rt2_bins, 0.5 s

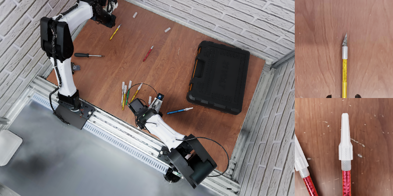R 164 -85 30, 41 -2 -91, -1 -100 2, 6. L 504 368 86, 41 -1 -91, 0 -100 1, 22. Camera 11 -130 908, 23 12 -97, 47 -88 0

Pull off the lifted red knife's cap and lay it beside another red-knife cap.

0 194 162 160 157 130 130 255 118 61 145 54 124 134 119
